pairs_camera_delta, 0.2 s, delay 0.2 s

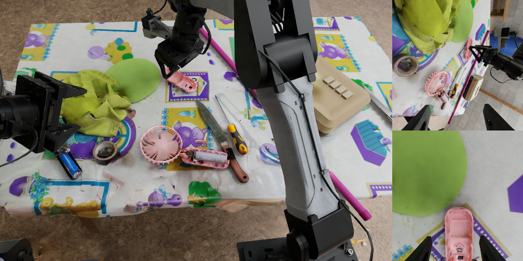R -57 -159 752, -27 48 83, 61 -58 54, 60. L -208 -37 505, 43 -15 89, 30 -91 -30, 65. Camera 570, 6 -57 -82

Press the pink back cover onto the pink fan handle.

R: position x=-1 y=-1 z=+3 rotation rx=+0.6 ry=-0.4 rz=+0.5 grip=+1 | L: position x=+2 y=+0 z=+0 rotation rx=+0.3 ry=+0.4 rz=+0.2 grip=+1
